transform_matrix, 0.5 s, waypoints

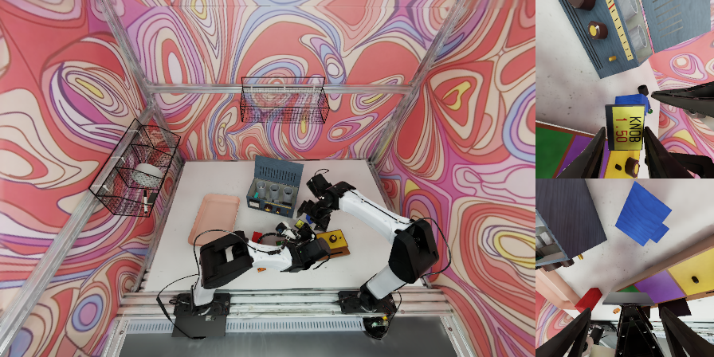R 270 -100 127, 5 32 -95, -52 -80 -30, 81. L 253 -87 96, 87 -18 -47, 33 -49 81, 43. Camera -121 64 886, 64 -1 -77, -1 -100 0
right matrix: 0.850 -0.525 0.052 0.270 -0.512 -0.798 0.318 -0.100 -0.126 -0.297 -0.946 0.127; gripper: 0.081
left matrix: 0.371 0.332 0.867 0.253 0.853 -0.490 -0.177 -0.087 0.366 0.806 -0.465 0.096; gripper: 0.043

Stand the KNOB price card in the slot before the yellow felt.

right matrix: 0.841 -0.540 0.031 0.269 -0.523 -0.797 0.301 -0.097 -0.138 -0.269 -0.953 0.107
left matrix: 0.371 0.332 0.867 0.253 0.853 -0.490 -0.177 -0.087 0.366 0.806 -0.466 0.096; gripper: 0.028
